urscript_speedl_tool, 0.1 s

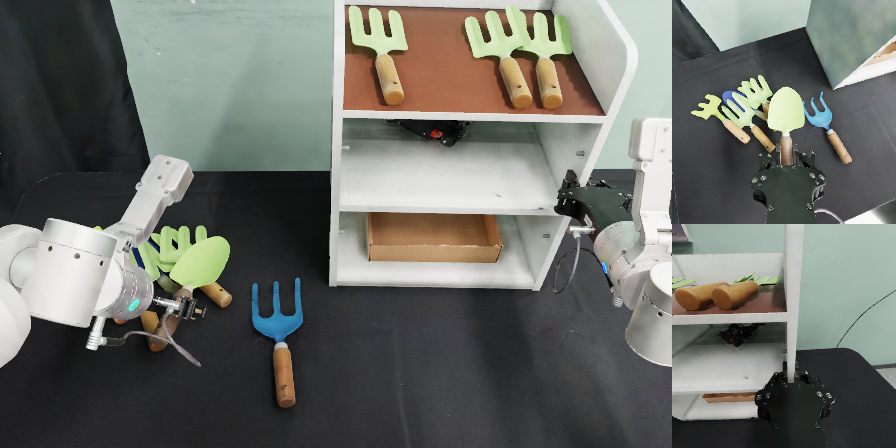R 324 502 567, 1 21 98, 100 0 -1, 11. L -185 615 444, 13 85 51, 96 1 -26, 21. Camera 719, 2 72 69, 100 -3 0

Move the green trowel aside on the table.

speedl(in_tool([0.000, 0.000, 0.000, 0.00, 0.00, 0.00]), a=5) # right
rq_move(255) # right
speedl(in_tool([-0.106, 0.076, -0.070, 0.00, 0.00, 0.00]), a=5) # left
rq_move(255) # left
